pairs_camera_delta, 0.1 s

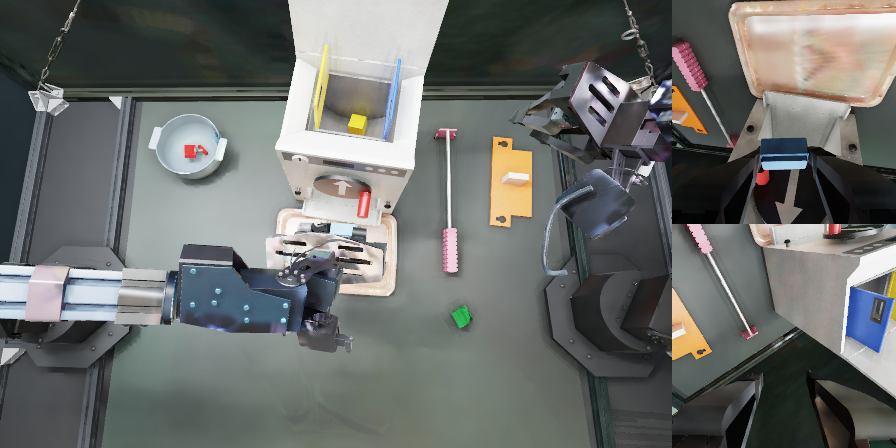R 231 -118 458, -40 -19 90, -81 -38 -44, 35. L 11 11 560, 25 -28 93, -97 -8 23, 38. Camera 703, -1 -22 -98

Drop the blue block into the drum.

R: position x=+0 y=+0 z=+0 rotation rx=+0.0 ry=+0.0 rz=+0.1 grip=+1 | L: position x=-19 y=-15 z=-74 rotation rx=-4.6 ry=+8.0 rz=-11.8 grip=-38
